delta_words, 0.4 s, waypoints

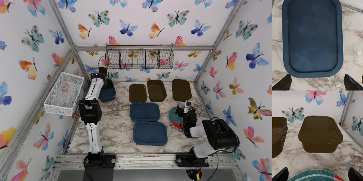R 385 793 490, 18 22 96, 98 -4 -17, 93. L -261 746 641, -11 91 41, 95 -3 33, 80. Camera 906, 0 77 64, 100 0 0

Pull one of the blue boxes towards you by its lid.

L left 1 down 25 near 9 tipnear 7 ccw 1 close 1
